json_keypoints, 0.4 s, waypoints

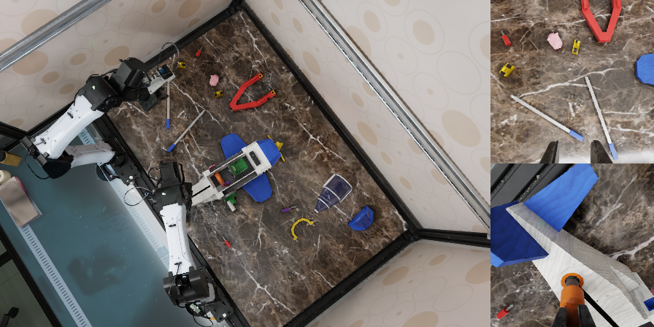R 130 15 145, -1 0 -100, 67 74 0, 10. L 279 322 263, 53 -5 -85, -9 -100 0, 24. Camera 262 -157 1346, 9 12 -99, 81 -59 0
{"right": {"points": [130.3, 14.8, 264.8, 119.7, 4.1, 144.8, 139.6, 25.9, 144.7]}, "left": {"points": [215.4, 327.4, 364.5, 276.6, 300.1, 262.6, 280.4, 343.8, 262.6]}}

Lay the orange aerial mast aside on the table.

{"right": {"points": [129.3, 14.3, 277.3, 121.7, 4.8, 157.4, 137.7, 22.3, 157.3]}, "left": {"points": [215.3, 327.2, 364.6, 276.5, 300.2, 262.7, 280.2, 343.4, 262.7]}}
